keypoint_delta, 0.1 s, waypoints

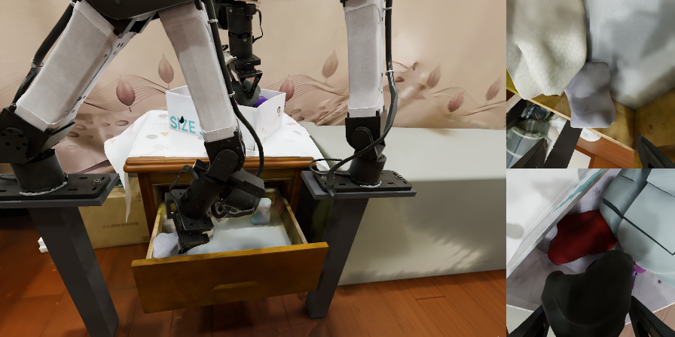R -19 134 686, 8 97 22, -42 -16 89, 72. L -146 394 399, -46 88 10, 47 33 -82, 83. Camera 523, 3 49 87, 100 -6 0

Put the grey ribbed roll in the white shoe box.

R501515499505497495507507485 L489529511500499501504505495
